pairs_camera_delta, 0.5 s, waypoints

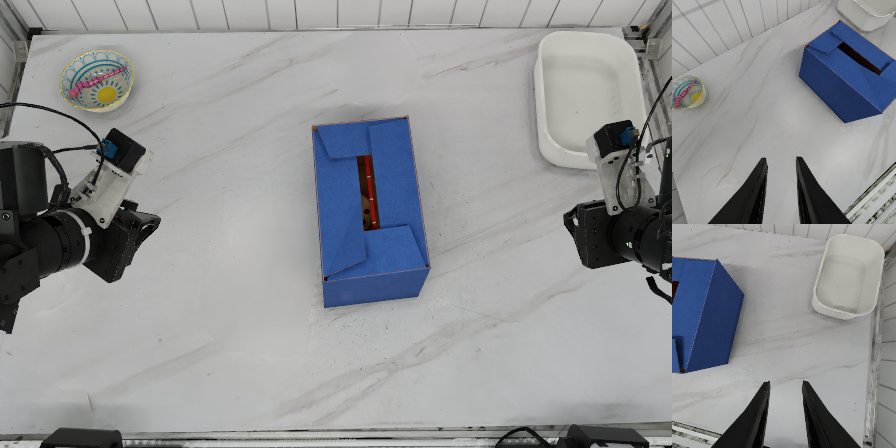R 300 -8 701, -14 -18 97, 98 -18 10, 35. L -229 -7 682, 36 -20 91, 83 52 -21, 30. Camera 846, 0 -40 -91

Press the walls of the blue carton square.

R: position x=+9 y=-18 z=-3 rotation rx=+4.1 ry=+1.2 rz=+1.2 grip=+1 | L: position x=+2 y=+9 z=+2 rotation rx=-2.1 ry=+0.4 rz=+0.4 grip=-1
